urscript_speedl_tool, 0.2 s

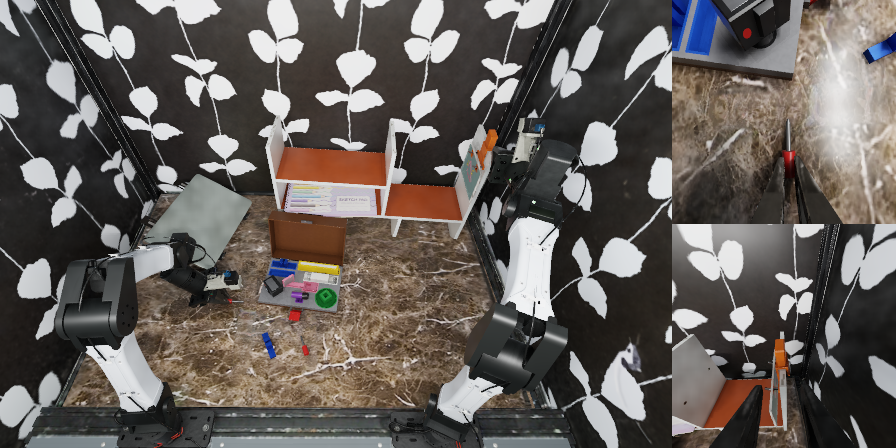R 395 472 622, 7 16 98, 100 1 -8, 39. L -300 864 446, 53 85 1, 2 -1 -100, 12. Camera 882, 1 76 65, 100 -2 0

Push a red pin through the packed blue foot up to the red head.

speedl(in_tool([0.000, 0.000, 0.000, 0.00, 0.00, 0.00]), a=5) # right
rq_move(149) # right
speedl(in_tool([0.005, -0.001, -0.011, -0.01, 0.01, 0.01]), a=5) # left
rq_move(255) # left
